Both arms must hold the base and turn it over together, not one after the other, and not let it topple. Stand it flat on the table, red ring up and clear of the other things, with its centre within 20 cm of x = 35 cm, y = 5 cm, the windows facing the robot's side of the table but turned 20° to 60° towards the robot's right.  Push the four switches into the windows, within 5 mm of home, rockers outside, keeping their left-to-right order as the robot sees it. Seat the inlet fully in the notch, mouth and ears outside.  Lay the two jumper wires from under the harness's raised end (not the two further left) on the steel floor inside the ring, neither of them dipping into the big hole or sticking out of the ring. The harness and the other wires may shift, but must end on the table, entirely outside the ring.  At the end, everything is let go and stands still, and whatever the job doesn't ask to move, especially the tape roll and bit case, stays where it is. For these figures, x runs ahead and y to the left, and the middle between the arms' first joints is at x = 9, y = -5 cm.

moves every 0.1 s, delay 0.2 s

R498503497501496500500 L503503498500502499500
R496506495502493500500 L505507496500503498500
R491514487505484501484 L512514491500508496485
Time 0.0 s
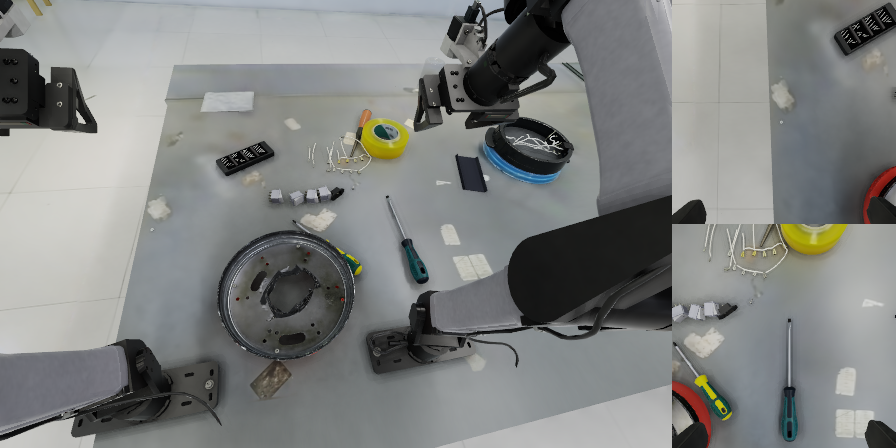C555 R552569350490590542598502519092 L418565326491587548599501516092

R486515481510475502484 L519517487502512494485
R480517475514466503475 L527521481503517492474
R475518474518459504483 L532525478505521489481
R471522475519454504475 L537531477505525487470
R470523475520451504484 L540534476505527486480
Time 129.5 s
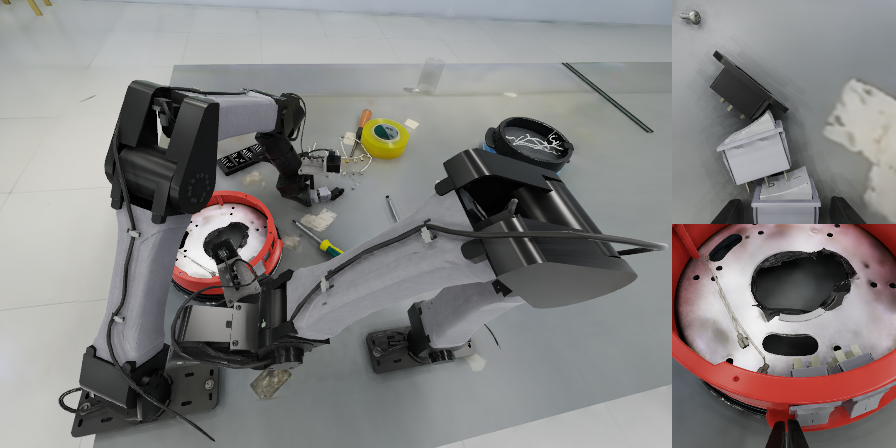C555 R469627300461566564585500552003 L499638366545589496491499400050

R507495489 L500500500500500500482
R509492487 L500500500500500500492
R512481486499498502500 L500500500500500500492
R515471488499498504500 L500500500500500500492
R525468505495493507500 L499498500
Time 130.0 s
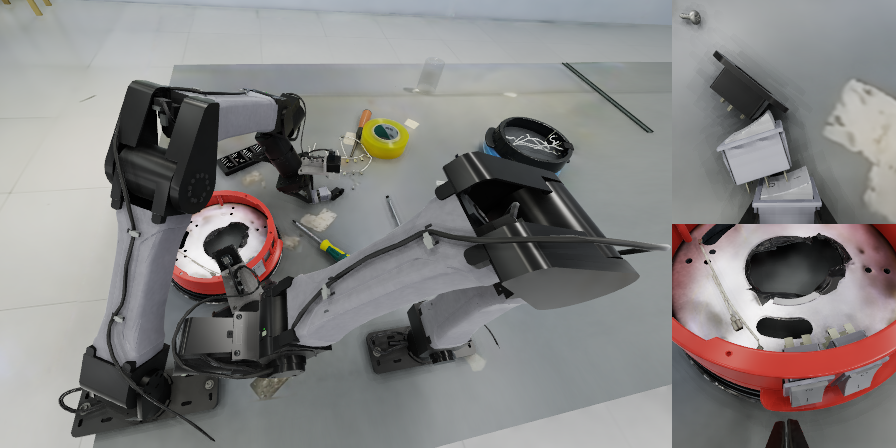C555 R472628298463568564585497552003 L499638366545589496491499400026

R534473520491488508500 L498496500
R542481532488482507500 L497492500
R535482531486476508500 L495488501
R525481524485469510535 L496481501502500498490
R521481520486463511535 L496476500505500497490
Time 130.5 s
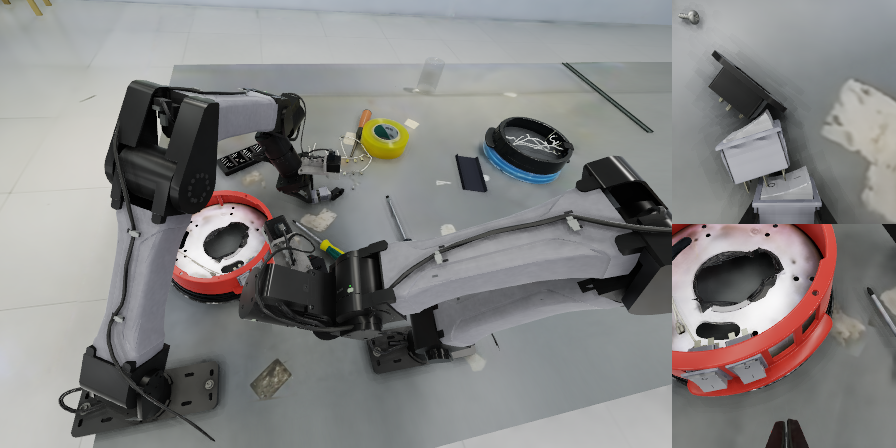C555 R490621308459570558585506553003 L499638366545589495491499400026

R521483515486459511519 L491467500512502496490
R521484510487455512500 L486457499518504495490
R517478507488452516500 L474452500529506494490
R514466514490452521500 L464451503538507493490
R493459516496456523500 L455454504544509493490
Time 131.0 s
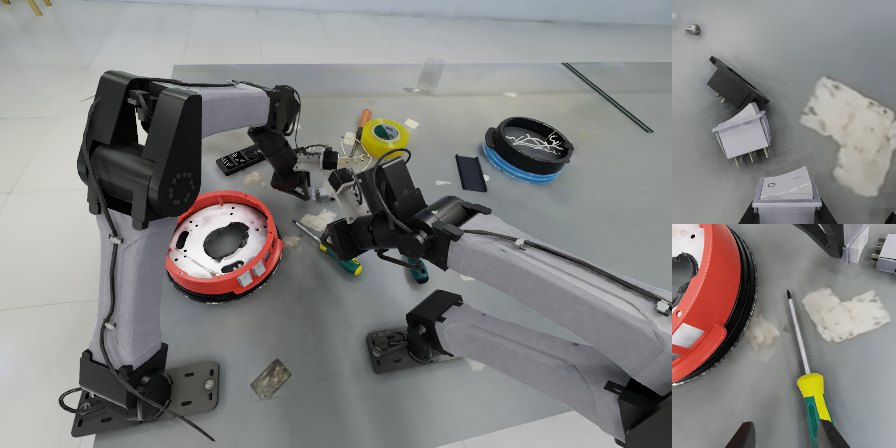C555 R512620326449578535577524559037 L496631363546589500490505401026

R475459514500461524500 L453454509548510493490
R454460510505471521500 L458455510551511492490
R446465510506482517500 L464455507552513492490
R446469507506488514500 L488460496551513493490
R450471513505494513500 L510463488551513494490
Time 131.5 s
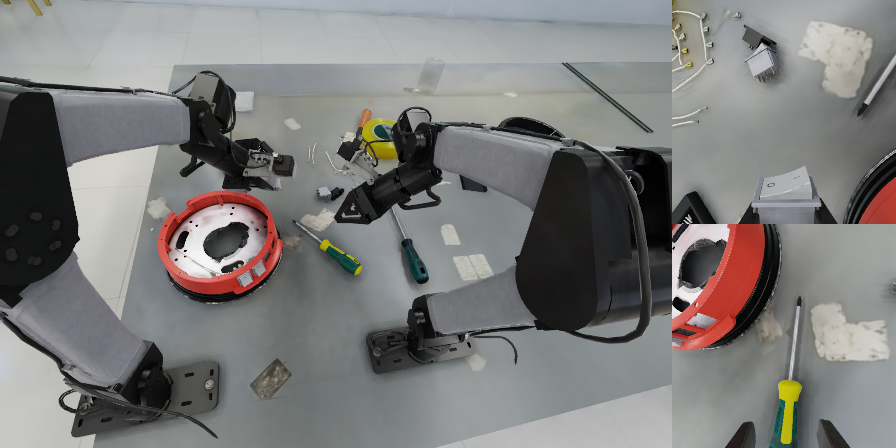C555 R513616336434575502550541576037 L476618357553578533486547413026

R461472518505498513500 L528470483545512495490
R468473517505499512500 L538472484540511495490
R476475514506499511500 L534472494533508495490
R480476512506498511500 L524474499528504495490
R483477510506497510500 L511475507521499496490
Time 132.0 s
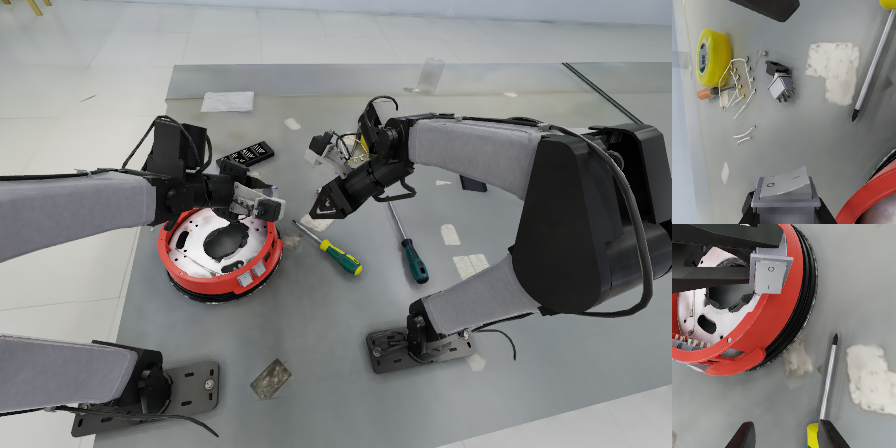C555 R502614336432573498544543579037 L478615347562557553480577439026

R484477509506497510500 L504477509516497497490
R484478508506496510500 L501479509512497497490
R484477508506496510500 L500482507510497498490
R486480506505496509500 L500485505508498498490
R489485502503497508500 L500486504508498498490
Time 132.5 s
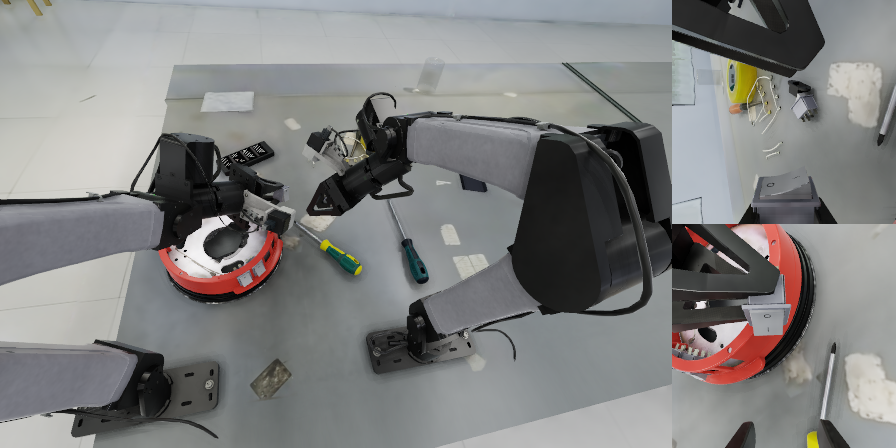C555 R500613338431572500544543579037 L484612346566546559480587454026

R493491499501498506500 L500488504507499498490
R496495498500498503500 L500492503505499499490
R499497498 L501494503504499499490
L500497502
hold
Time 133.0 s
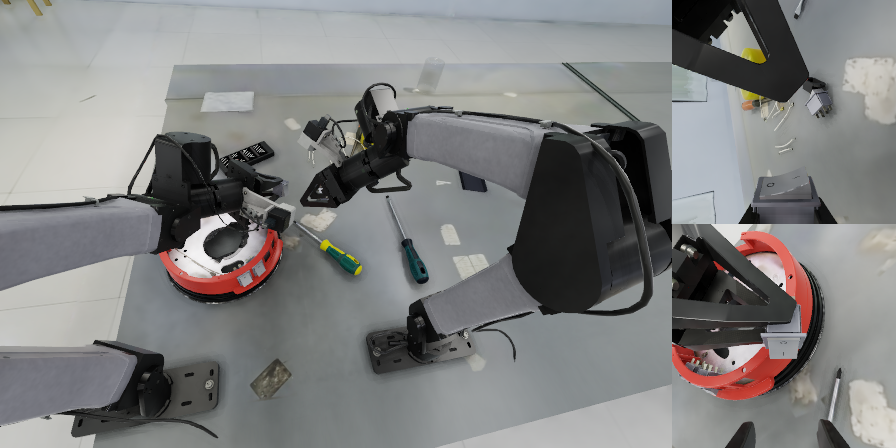C555 R497609340426567501539543581037 L484609347566542562482589459026

hold
hold
hold
R501501499
R501501499
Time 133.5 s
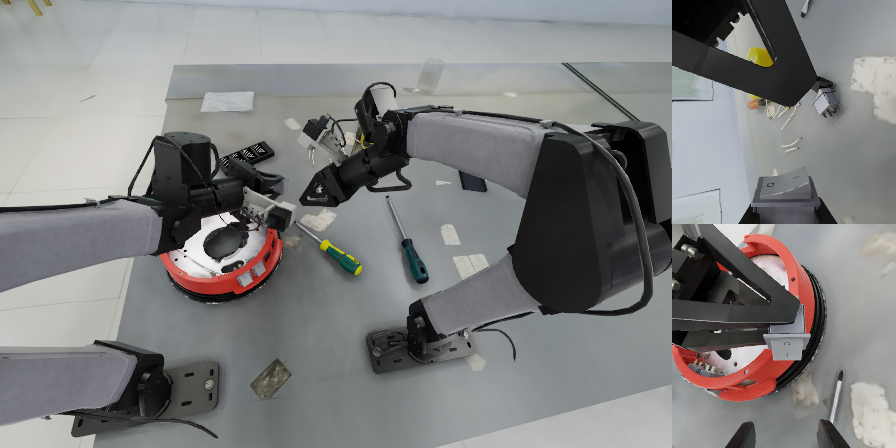C555 R497608340425566500539543582037 L484608347566540563483590461026

R501501499
R501502499
R501502499
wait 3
R496501502
R491502505
R485501509501501500500
R483502514
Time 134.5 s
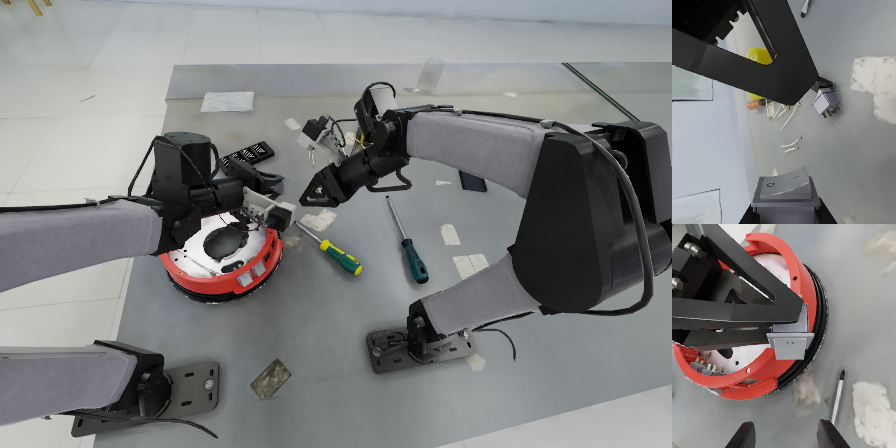C555 R496608339425567499538543582037 L484608347566540563483590461026

R484502517502503499500
R489501517503504499500
R490500516503504499500
R491501515502504500500
R490501516502504500500
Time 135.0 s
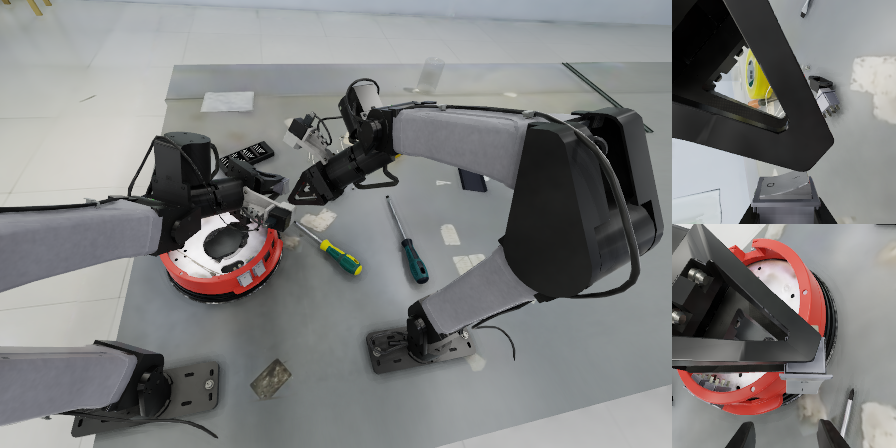C555 R491608340426567497536543583037 L484608347566540563483590461026

R492502515502504500500
R492501514502504499500
R491500514502504499500
R491500514502503500500
R494501513502504500500
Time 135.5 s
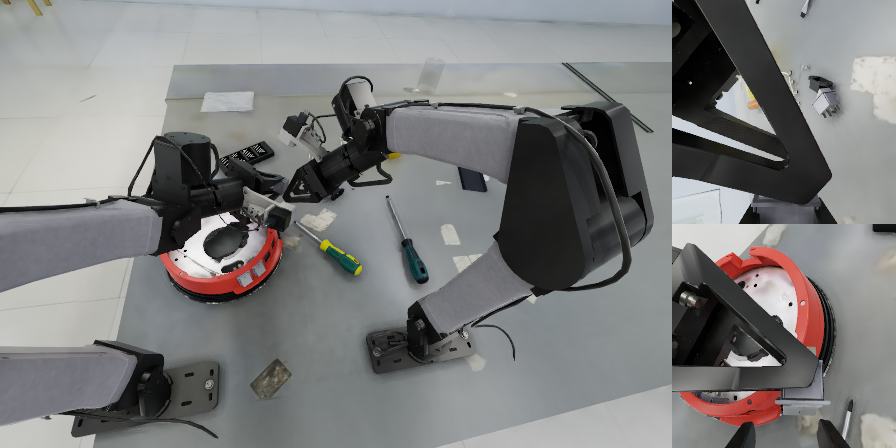C555 R488608341426567498536543583037 L484608347566540563483590461026

R497502512502504500500
R497502511502504500500
R498502510502503500500
R498502510502503500500
R498501509502503500500
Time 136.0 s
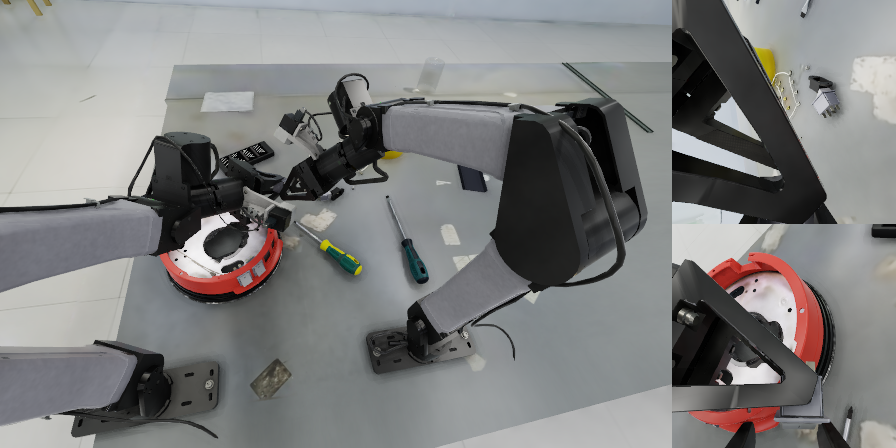C555 R487608342426567498537543583037 L484608347566540563483590461026

R498501507
R499500503
R500501501
hold
hold
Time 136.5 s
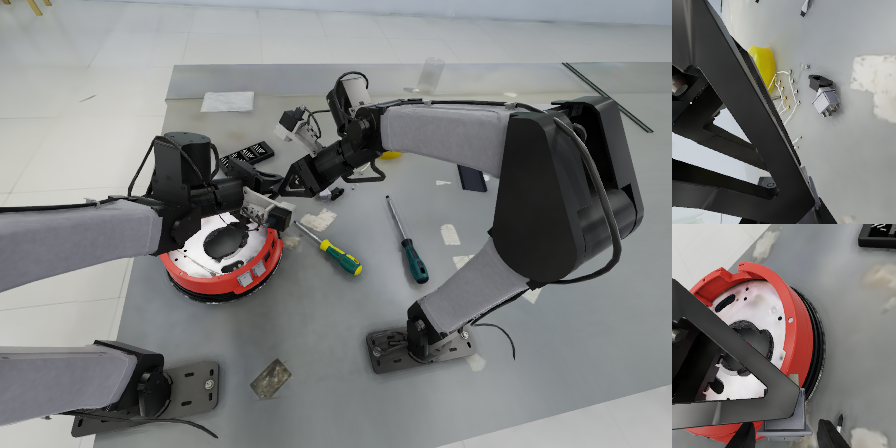C555 R486608345426567502539541583037 L484608348566540564483590461026

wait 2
R501500499499499500463
R501500499499499500463 L501500499
R501500500500500499477
R501500500500500499477
R501500500500500499477 L500500500500501500516
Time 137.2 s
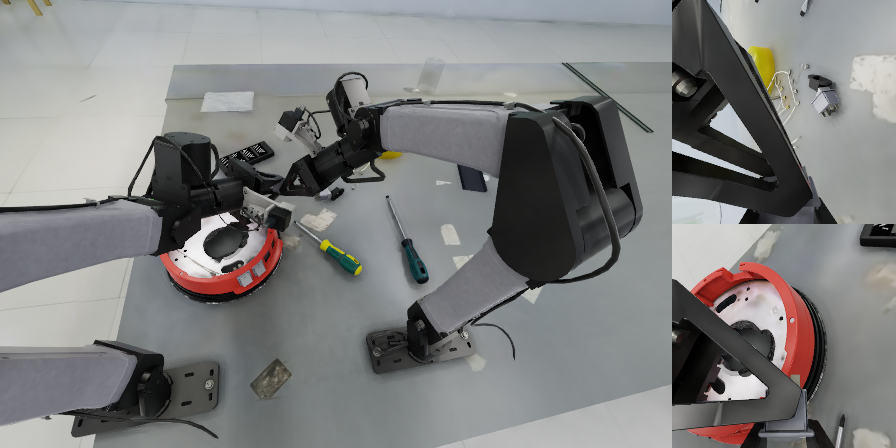C555 R486609345425567502539541582024 L484608348566540564483590461026

L500500500499501500516
L501500500500501500512
R501501498
R509502495501498500490 L494498502
R516503491504497500490 L486497504
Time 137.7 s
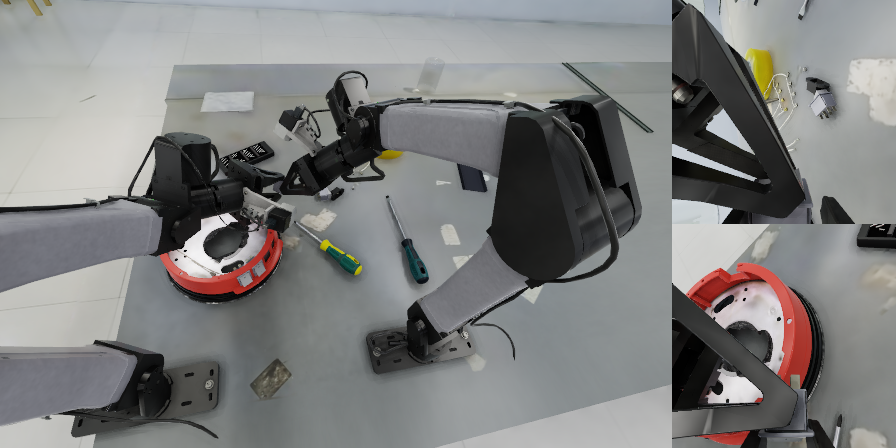C555 R486609345426567502539541582024 L484608347567541563482590460040

R532507479509494501490 L478496506500500500500
R548511466514492502490 L474494509
R537515443521488504490 L474492517492497500507
R517518426527484505490 L476489526485494500507
R497520423528481506490 L484494534475490500509
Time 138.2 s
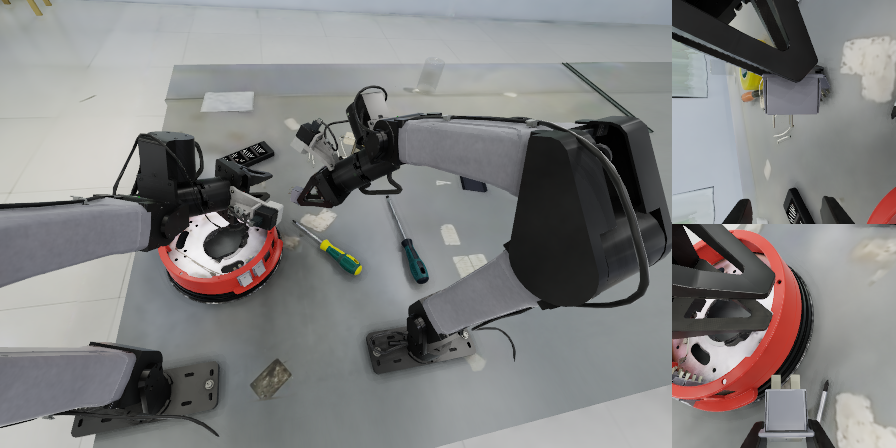C555 R497613340428569506539533586024 L477609348565542563483589458042

R490518436528484506490 L490506534465486499506
R488515463524491505490 L511524524457482499500
R487515479518496505490 L527536516452479500500
R485515499511501504490 L542544507450477501500
R483515508507504504490 L545544506451475501500
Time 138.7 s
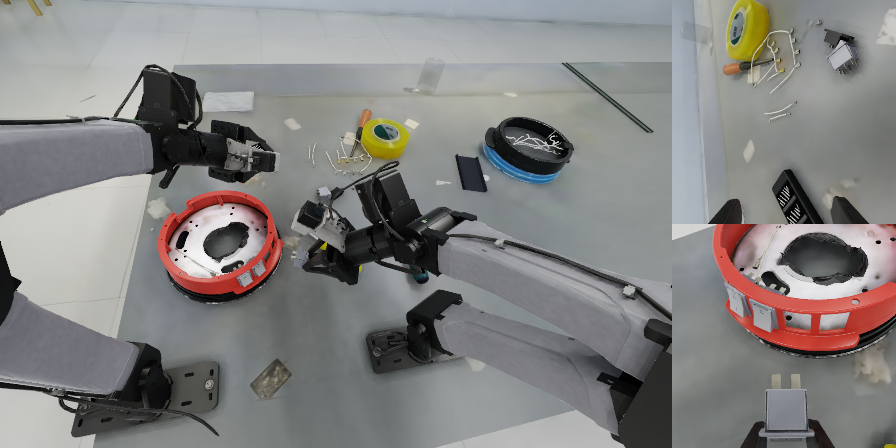C555 R498622310424564507516508598024 L476605364559558556491574433052

R481509514506505505490 L541541507452473503500
R482507514505504504490 L538539508453473503500
R484502514505504505490 L530540502459476504500
R485498513505503506490 L522543494464479504500
R488496510504503506490 L510540486472484504500
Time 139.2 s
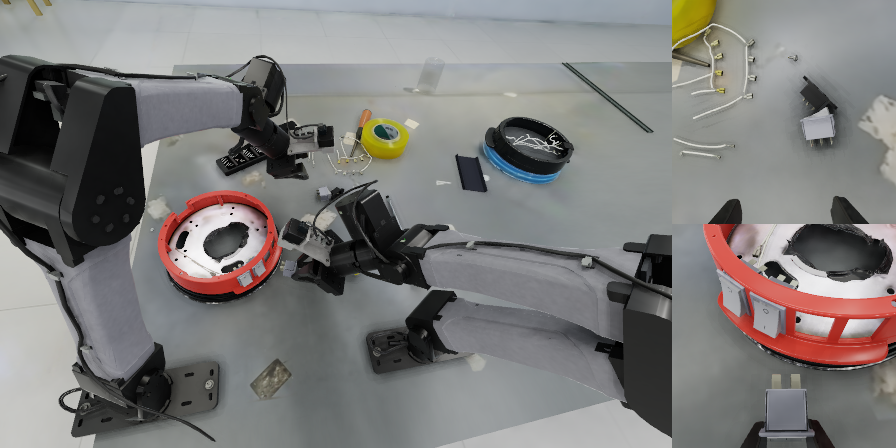C555 R493628310425565509515504599024 L496617370551580531507532406052

R492494507503502506490 L504533488479488504500
R494493505503502505490 L501520492487492503500
R495494503503501505490 L501510496493495503500
R496494503502501504490 L501505498496497502500
R496495502502501504490 L502504499497498502500
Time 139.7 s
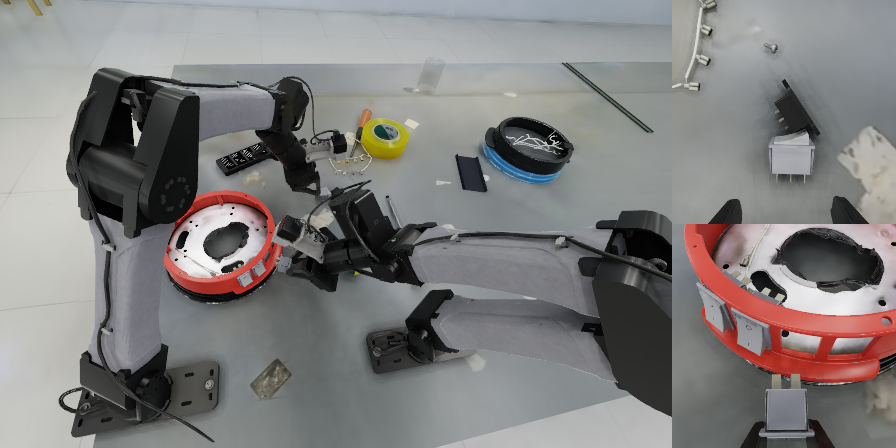C555 R491629313424564511517502599024 L502629368546588513523502403052

R498497501502501503490 L502504499498499502500
R499498500 L502503499498499502500
L501504499498499502500
L499505499
L498505499
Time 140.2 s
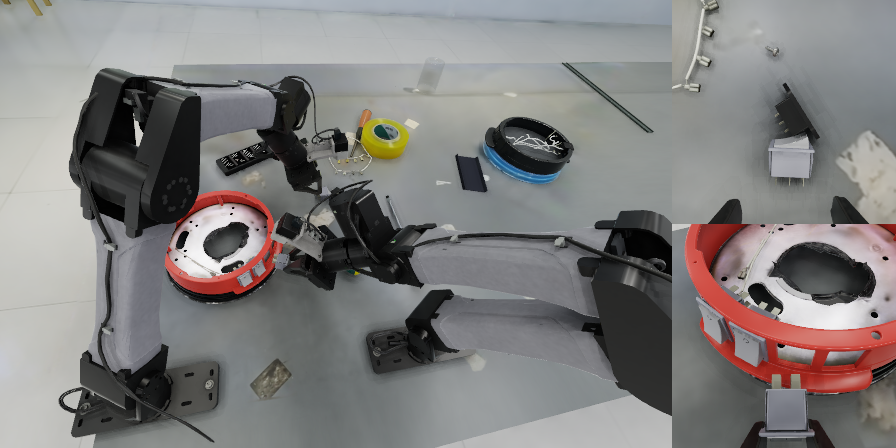C555 R489628313422561513517501598024 L502629368546588512525501403052

L498503500
hold
hold
hold
hold
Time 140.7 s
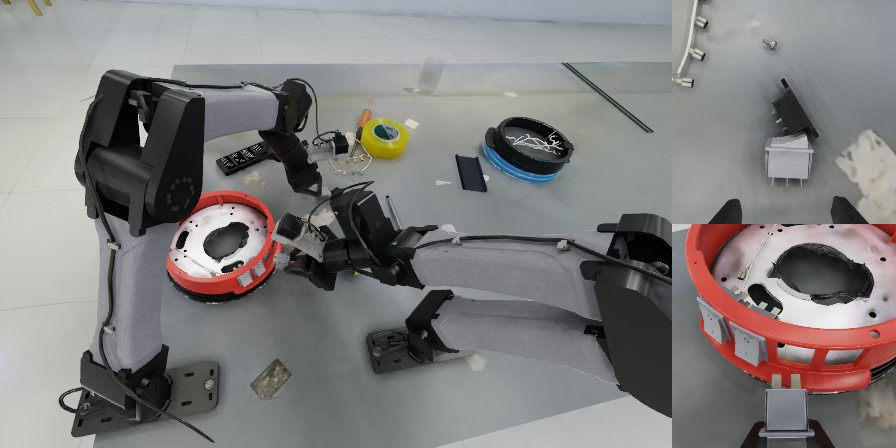C555 R489628313422561514518500598024 L502630368544589511526499403052

R497500501500499498490
R495500502501498497490
R495499503501498497490
R493498505
R491496507
R490496507
R490495507
R490494508
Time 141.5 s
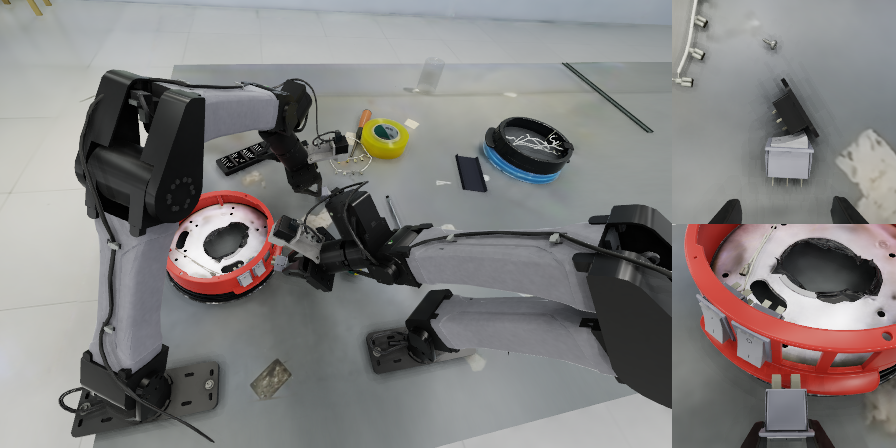C555 R489629313423563513517501599024 L502631368544589511526499403052

R490493508
R491492508
R492493508
R493493507
R493493507
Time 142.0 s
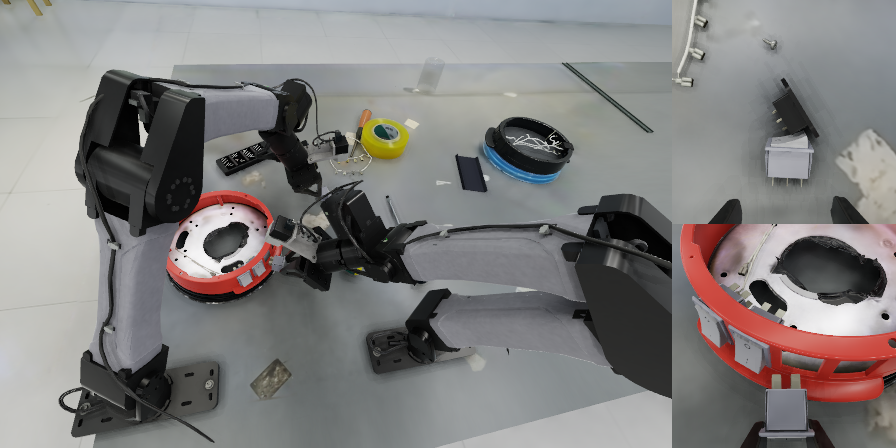C555 R488630313424564512516500599024 L502631368544589511526499403052

R494493507
R495494506
R497497503
hold
hold
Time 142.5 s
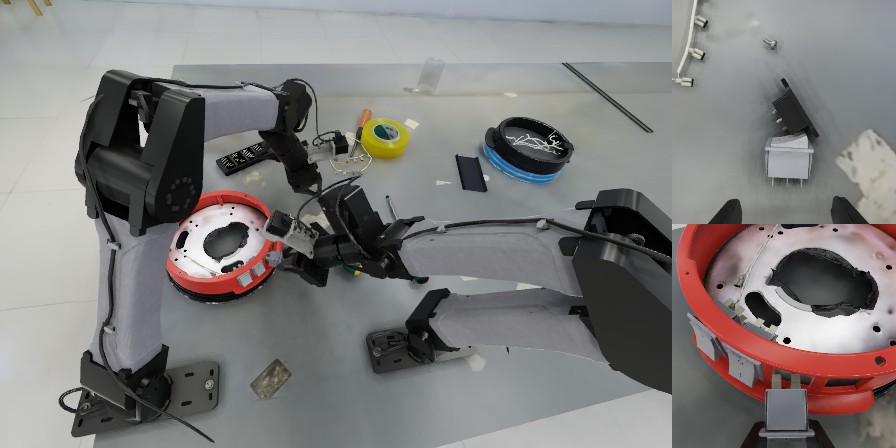C555 R486628315423563513516500599024 L502631368544589511526499403052

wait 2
R500498501
R500498501
R498498502
R497499502
R498500501
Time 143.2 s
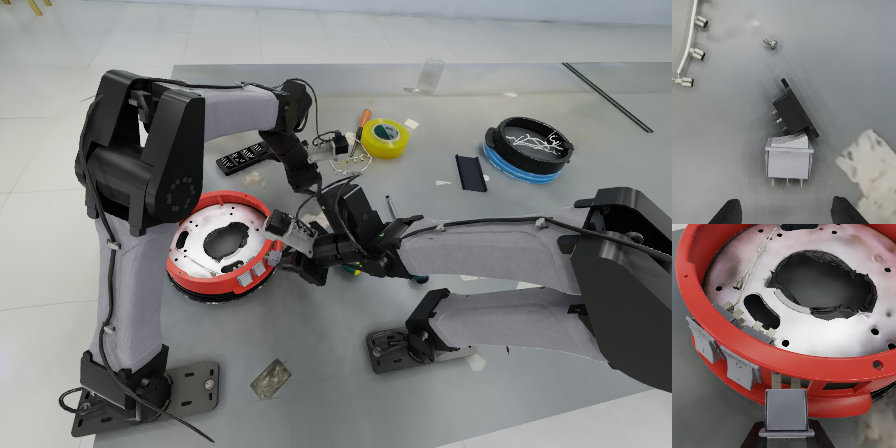C555 R486628315423563513516499599024 L502631368544589511526499403052

hold
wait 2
R498502500
R496503501
R497502501
R498501501
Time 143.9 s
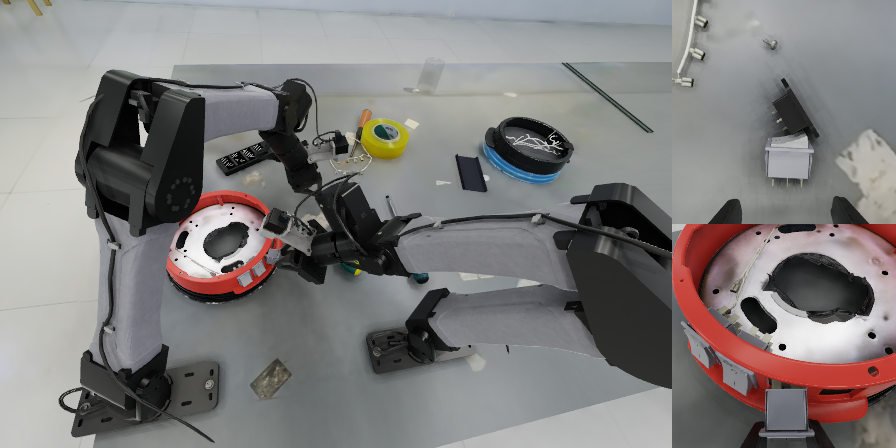C555 R485628316423563513516499599024 L502631368544589511526499403052

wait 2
R498500500
R496499500499502499490
R494499500499502498490
R494499500499503497490
R496499501498503498490
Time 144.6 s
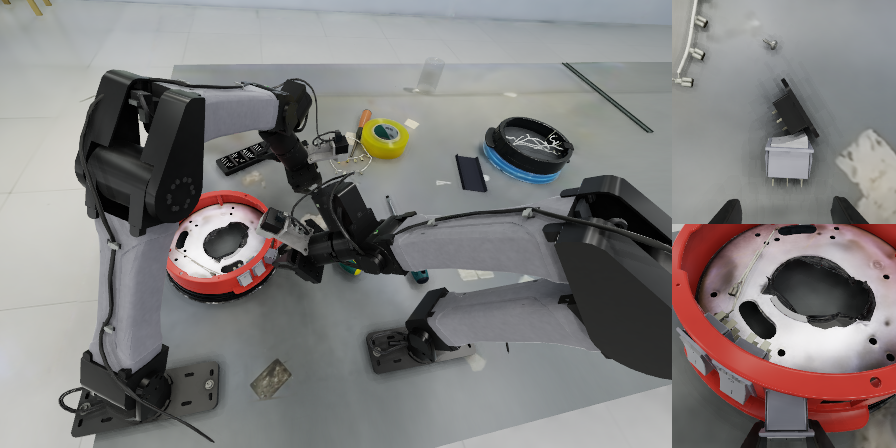C555 R483628316423563513516498599024 L502631368544589511526499403052

R499500500497502499490
R500500500497502499490
R500500500498502499490
R500500500498502499490
hold
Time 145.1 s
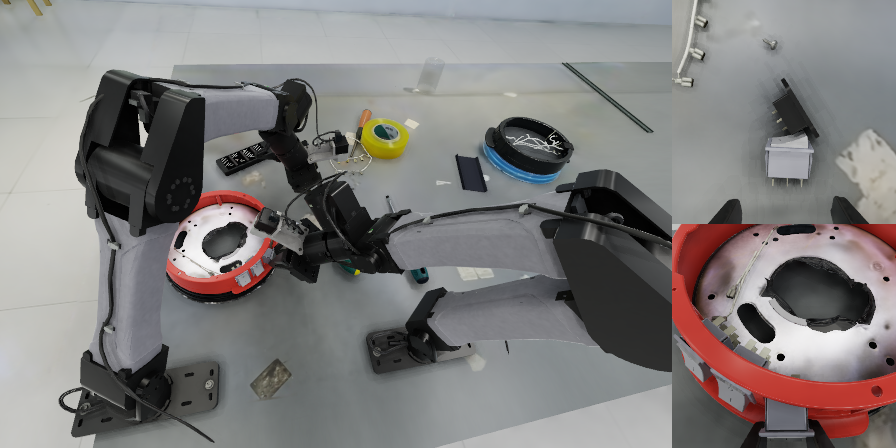C555 R482627316425564514516497599024 L502631368544589511526499403052

hold
hold
hold
R501500500500500500514 L503503500500504500500
R501500500500500500511 L506508500500507500500
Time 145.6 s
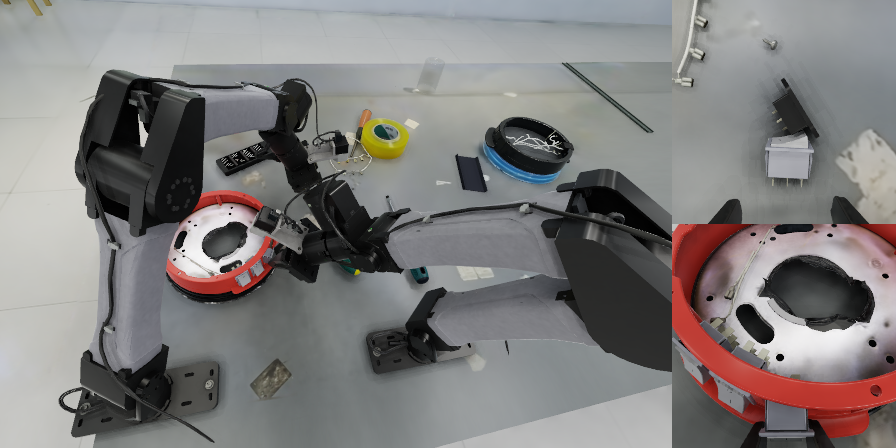C555 R482627316425565514518499598024 L502631368544589511526499403052

R501500500500500500509 L509513500500506500500
L509516497499505500500
L509512496499504500500
R505501499 L510510497500503499500
R507501498 L510508499501503499500
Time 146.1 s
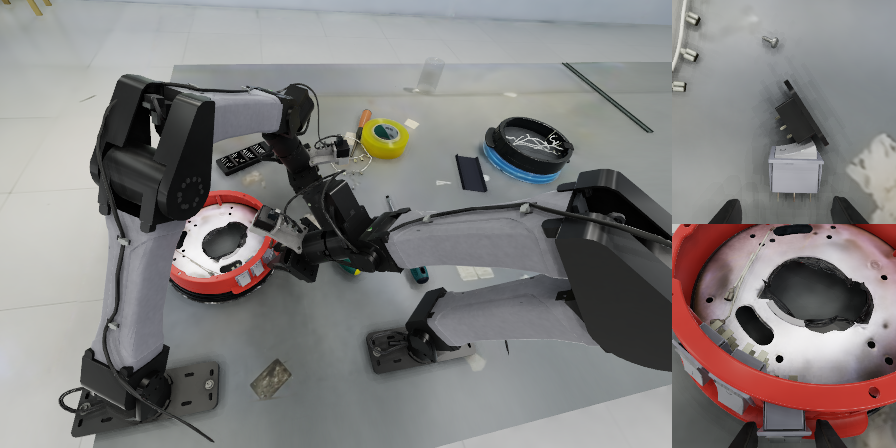C555 R482627316425565515518499598035 L503634369543590509523499403052

R508501498 L509506500502503499500
R510502496 L509506501502502499500
R513505495 L508505501502502499500
R515507493 L507504501
R517509491498498498500 L507505501
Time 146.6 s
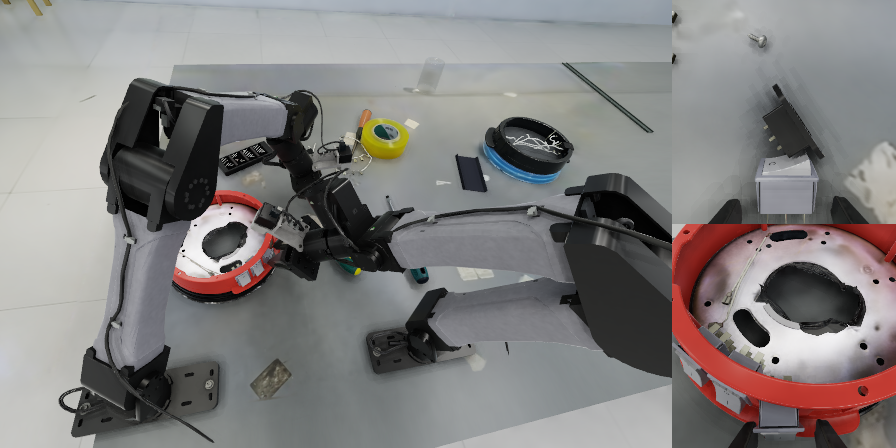C555 R482626317425564516519498598035 L505637368543590508522498402052

R514510490498497498500 L507504501
R511511490498496498500 L506503501
R508511489498496498500 L506502501
R508511489497496498500 L505501501
R507511488497496498500 L505502501
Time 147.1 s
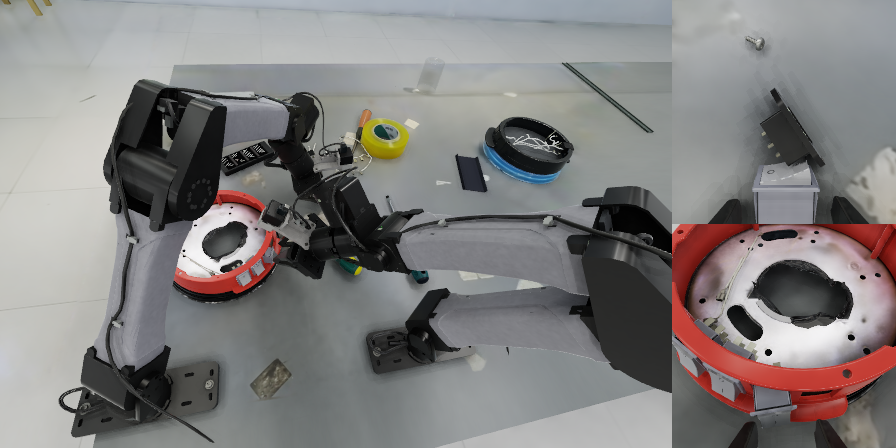C555 R485625318425563518521497598035 L505638368543590508521498402052

R507511488497496499500 L503502500
R506508490498496499500 L501502499
R503503494 L499502499
R500499498 L499502498
L499502498
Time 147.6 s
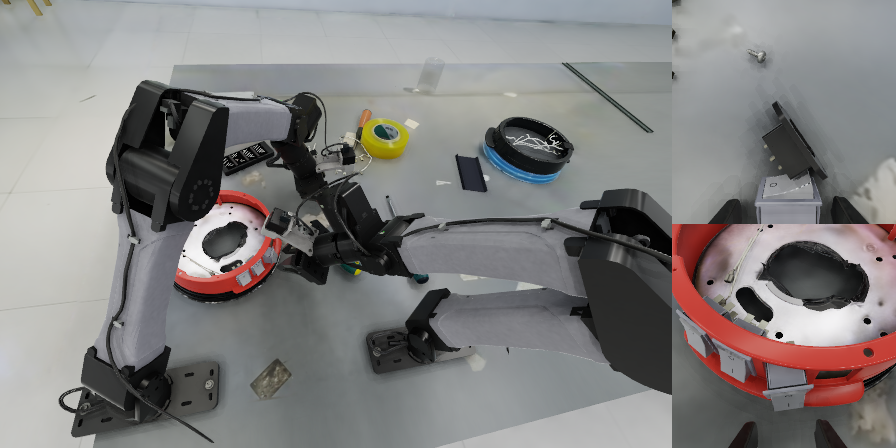C555 R487628316426565515519499598035 L507638369544589509520500402052

L499502498
L499502498
L499502498
L499502498
L499501498
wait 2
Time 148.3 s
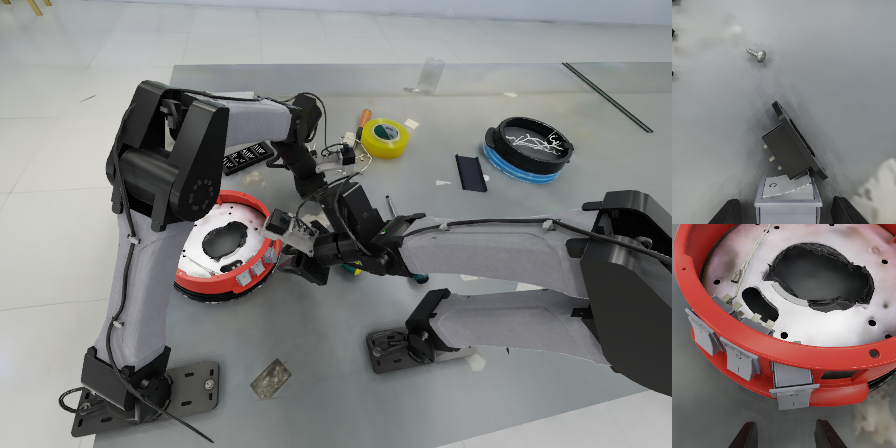C555 R487627315425565514517499599035 L507638369544589509520500402052

hold
R500500500499503500500
R499500501499505500500
R498500501499509499472
R498500502499513498472
R499500503499513498487
R500500506499514499500
R498500507500511499500
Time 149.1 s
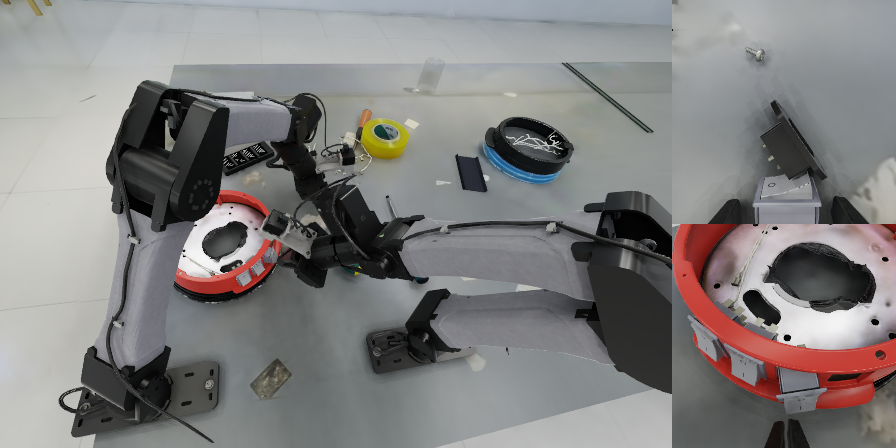C555 R486627314426566516521501598004 L507638369544589509520500402052

R495500506501508499500
R495499507501506500500
R493499507501505500500
R491498507502505501500
R488496507502504501500
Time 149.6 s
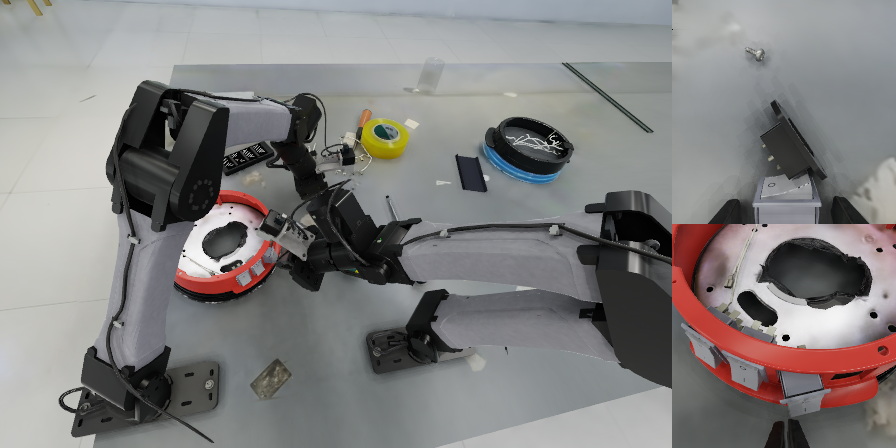C555 R485628313428567519527502596004 L507638369544589509520500402052

R486493508503504502500
R487492510503504502500
R487489512504504503500
R487488512504504504500
R488488511504504504500
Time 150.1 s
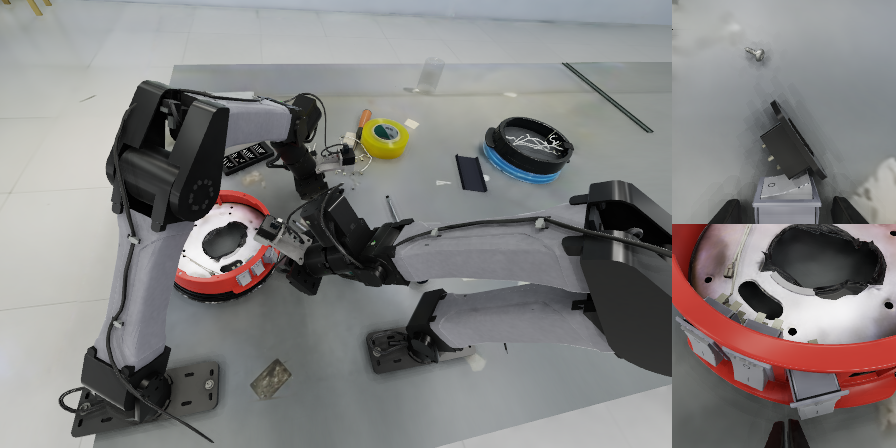C555 R485630312430570518528503596004 L507638369544589509520500402052

R489488511504504504500
R489488511504503504500
R489489511504503504500
R490489511504503503500
R493491509503503503500
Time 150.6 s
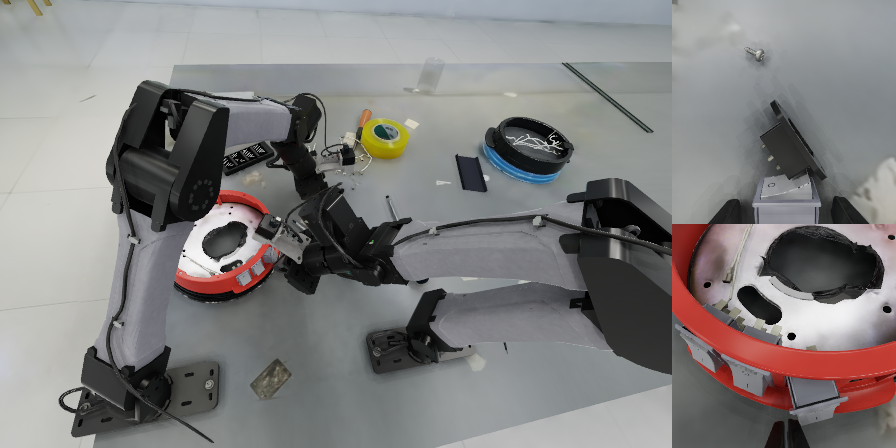C555 R484630313430569518529503596003 L507638369544589509520500402052

R496494506502502502500
R499499503
R501501501
hold
R501501499
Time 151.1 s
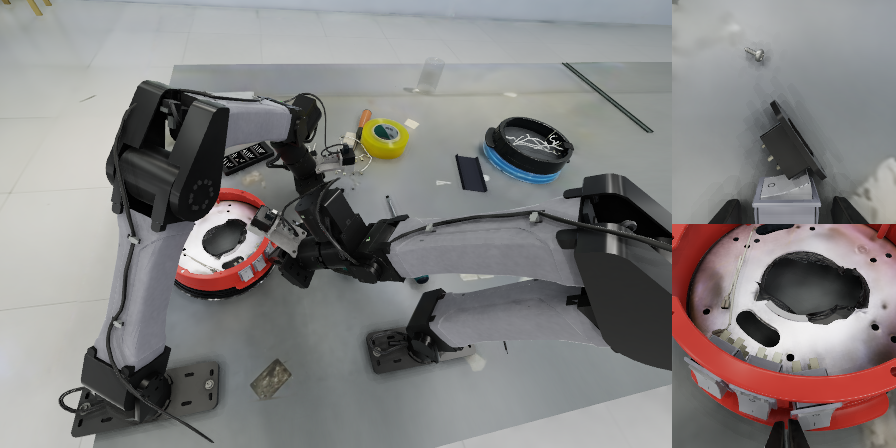C555 R481627315428566523531501595003 L507638369544589509520500402052

R501502499
R501502499
R501501499
R501501499
R501501499
R501501499
R501501499
R501501499
R501501499
R501501499
R501501499
R501501499
hold
R502501500
R503501500
R506501500
R507501499
R508501501
R509501504
R507502503
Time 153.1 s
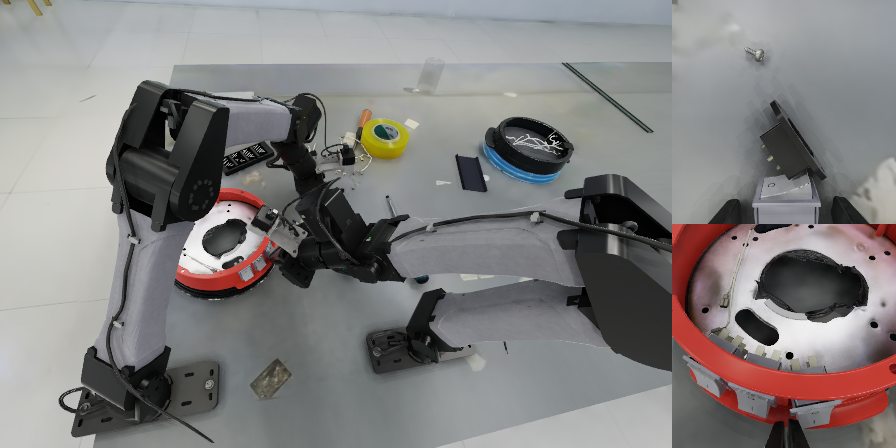C555 R482627316429566523532501595003 L507638369544589509520500402052

R505502502
R503501500500496500500
R502501499500496500500
R501501498500496500500
R500501496500496500500
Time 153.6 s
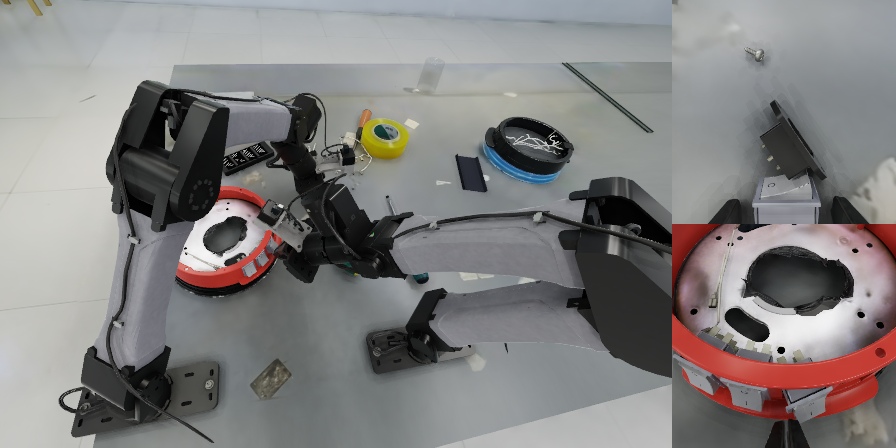C555 R484627319430567526535500594003 L507638369544589509520500402052

R500501496500496500500
R500501496499496501500
R500501496499496501500
R499501495499496501500
R499501495499497500500
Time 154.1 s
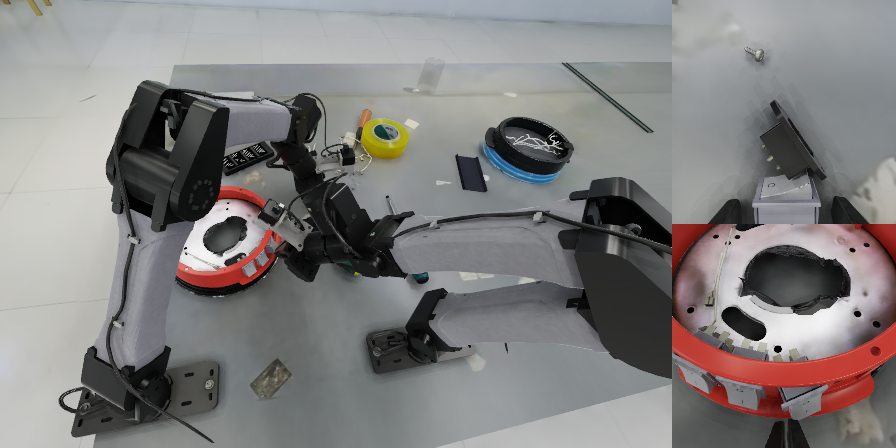C555 R484627319430567526534500594003 L507638369544589509520500402052

R500502496
R500502497
R501502498
R501502498
R501502499
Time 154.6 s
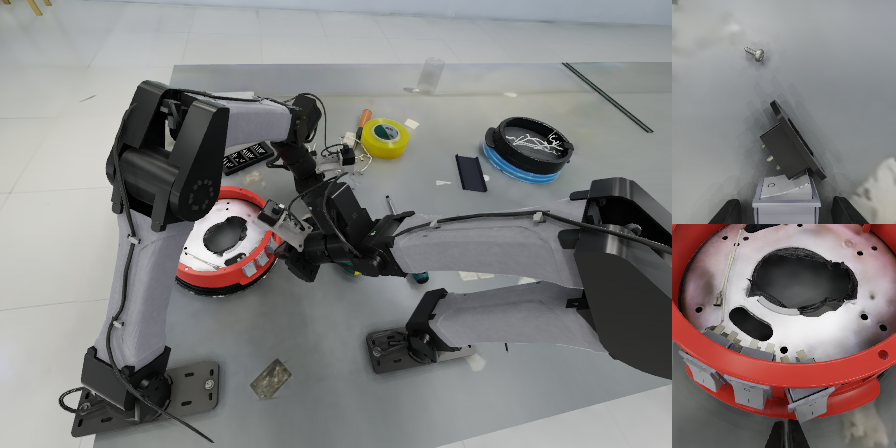C555 R484627318429566523532500595003 L507638369544589509520500402052

R501502499
R501502500
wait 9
R503500498
R505498496
R508498496
R510496498
R509496503
R507496506
R505497505
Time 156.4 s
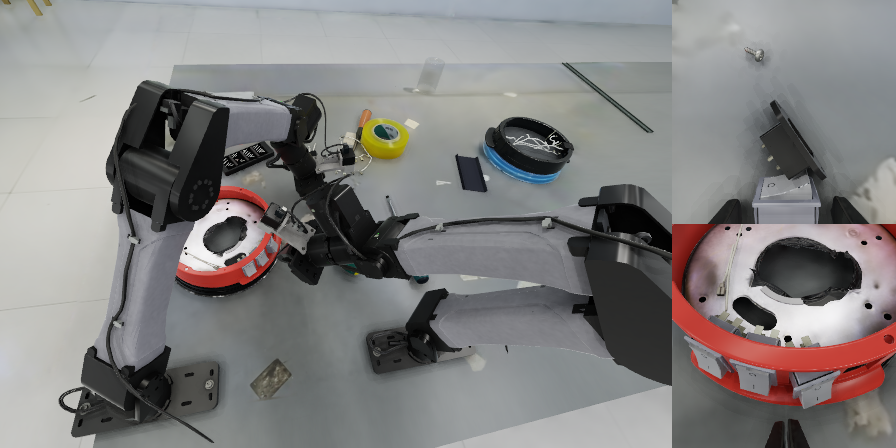C555 R486627317430567523532501595003 L507638369544589509520500402052

R501496504501497501500
R498496504501497502500
R497496505501497502500
R495495505501497502500
R492493505502497502500
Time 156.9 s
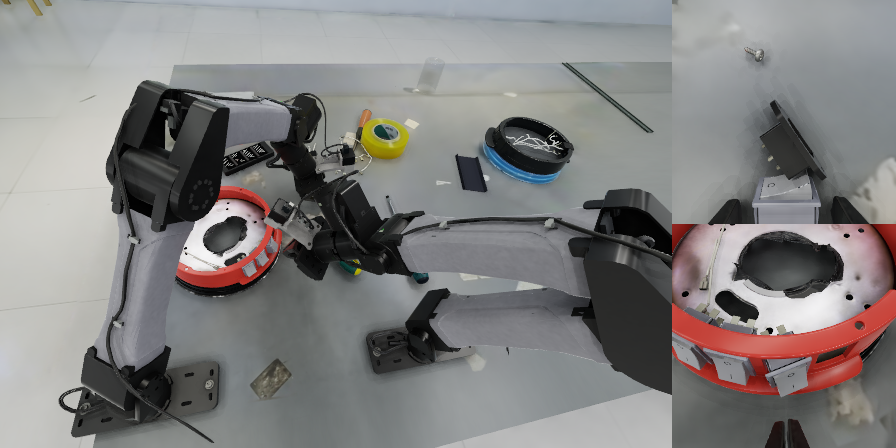C555 R488628320430568524533501594003 L507638369544589509520500402052

R491490505503498503500
R491488505503498504500
R491486506503498504500
R491486506503498504500
R491486505503498504500
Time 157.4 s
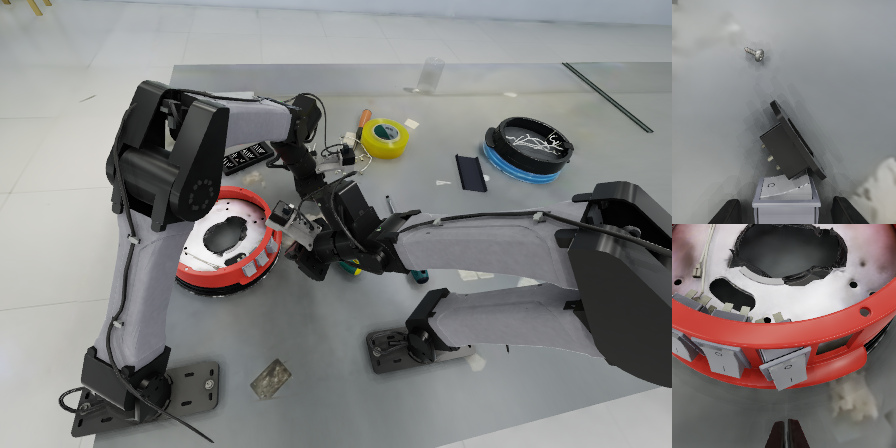C555 R489630320432570522533502594003 L507638369544589509520500402052

R491486505503498504500
R492488505503498504500
R494492503502499503500
R497495502
R498496502
R498497502
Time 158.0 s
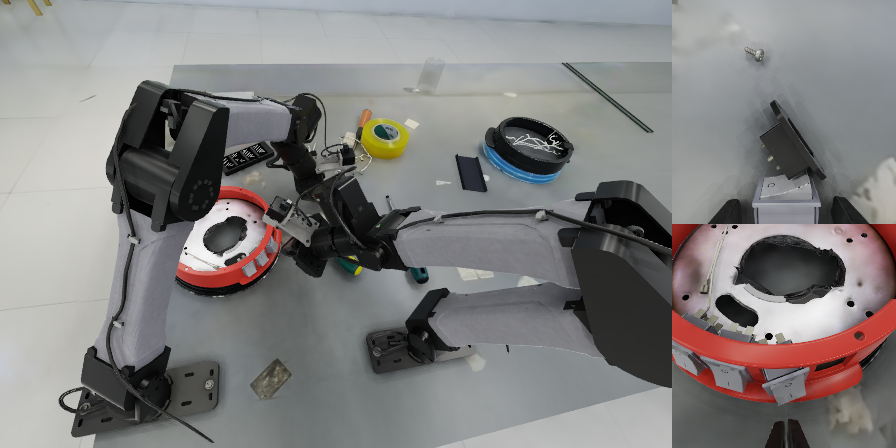C555 R487628321430568522531502595003 L507638369544589509520500402052

R498497502
R499498501
hold
hold
hold
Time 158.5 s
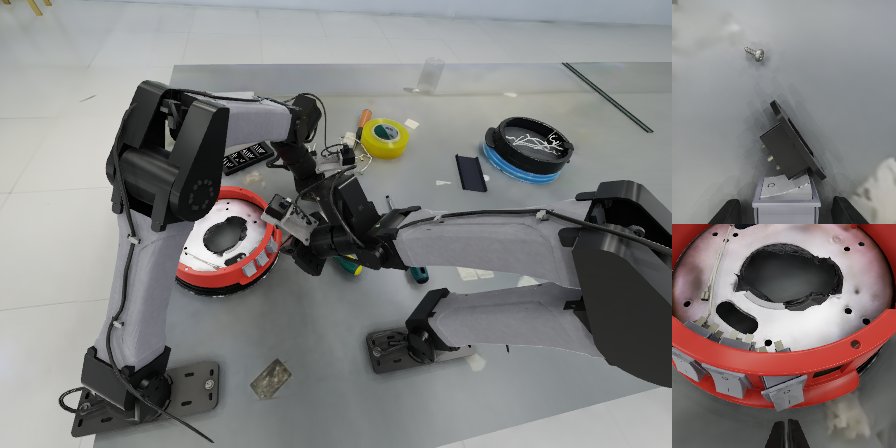C555 R486626321429566523531501595003 L507638369544589509520500402052

R499500501
R497500501
R496500502
R495501502
R496502502
R496502500
R496501499
R495501499
R497502500
